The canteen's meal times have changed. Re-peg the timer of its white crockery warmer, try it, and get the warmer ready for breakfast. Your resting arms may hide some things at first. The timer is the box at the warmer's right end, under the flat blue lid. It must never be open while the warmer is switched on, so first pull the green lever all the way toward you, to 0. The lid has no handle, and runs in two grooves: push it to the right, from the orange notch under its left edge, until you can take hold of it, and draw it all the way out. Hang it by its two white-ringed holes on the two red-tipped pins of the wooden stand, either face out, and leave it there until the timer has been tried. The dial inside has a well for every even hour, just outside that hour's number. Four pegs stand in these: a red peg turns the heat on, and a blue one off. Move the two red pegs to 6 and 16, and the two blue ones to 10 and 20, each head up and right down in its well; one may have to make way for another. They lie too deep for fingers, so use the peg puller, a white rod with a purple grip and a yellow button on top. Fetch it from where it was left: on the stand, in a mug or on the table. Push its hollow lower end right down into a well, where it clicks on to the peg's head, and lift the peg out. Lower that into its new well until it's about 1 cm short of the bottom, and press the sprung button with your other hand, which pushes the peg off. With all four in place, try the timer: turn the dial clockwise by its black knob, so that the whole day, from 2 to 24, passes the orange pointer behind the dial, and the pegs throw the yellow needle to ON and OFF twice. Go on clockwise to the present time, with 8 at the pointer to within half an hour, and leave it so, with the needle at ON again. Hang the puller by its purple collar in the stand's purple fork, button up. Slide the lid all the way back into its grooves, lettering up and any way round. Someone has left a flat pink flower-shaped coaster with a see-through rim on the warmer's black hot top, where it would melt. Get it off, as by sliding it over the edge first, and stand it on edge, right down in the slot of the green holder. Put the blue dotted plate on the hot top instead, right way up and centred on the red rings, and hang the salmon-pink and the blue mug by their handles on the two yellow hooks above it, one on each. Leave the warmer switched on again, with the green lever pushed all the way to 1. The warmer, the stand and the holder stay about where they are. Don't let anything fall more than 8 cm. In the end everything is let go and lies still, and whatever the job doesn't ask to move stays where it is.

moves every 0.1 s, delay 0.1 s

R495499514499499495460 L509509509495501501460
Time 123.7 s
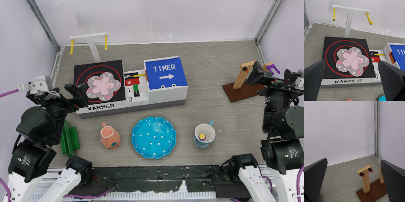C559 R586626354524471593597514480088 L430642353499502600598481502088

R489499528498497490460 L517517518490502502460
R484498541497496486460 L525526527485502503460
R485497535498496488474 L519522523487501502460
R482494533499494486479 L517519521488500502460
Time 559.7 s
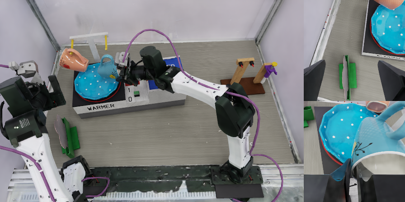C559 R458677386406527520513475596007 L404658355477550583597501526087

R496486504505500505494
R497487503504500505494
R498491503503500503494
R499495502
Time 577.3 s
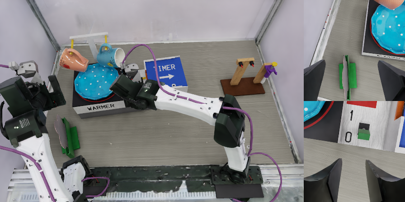C559 R476691369480569570596501527037 L404658355477550583597502526087

R506517510499512497500
R505516510500511497500
R505514511500510497500
R506513512500510497500
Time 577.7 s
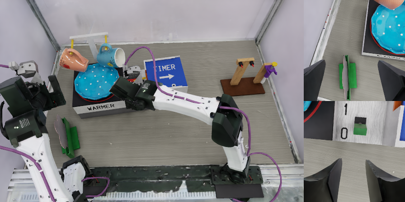C559 R478694368485571568598501521037 L404658355477550583597502526087

R505512512501509497500
R503511512502508497500
R502508511502506497500
R501508511503506497500
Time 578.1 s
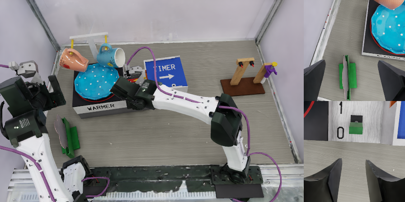C559 R479695369487573568598501518037 L404658355477550583597502526087

R501508511503505497500
R500507511503505497500
R500507510503505497500
R501503508502503498500
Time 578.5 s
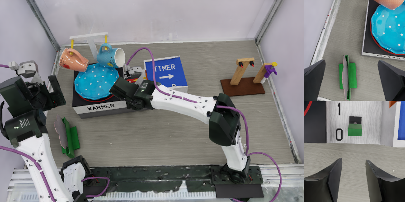C559 R479697370490572569599498515037 L404658355477550583597502526087

R502499504
R502496501
R500496500
R499497499
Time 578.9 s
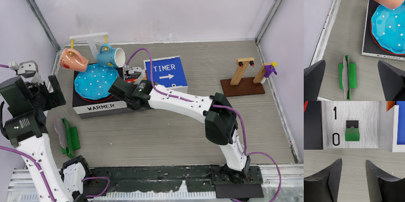C559 R479698372493571570599497513037 L404658355477550583597502526087

R499497499
R499497499
R499498499
R499498499
R499498499
R499498499
R499498499
R499498499
hold
R499499499
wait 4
R499502502500500502463
R498505504500500502463
R498508507500500503475
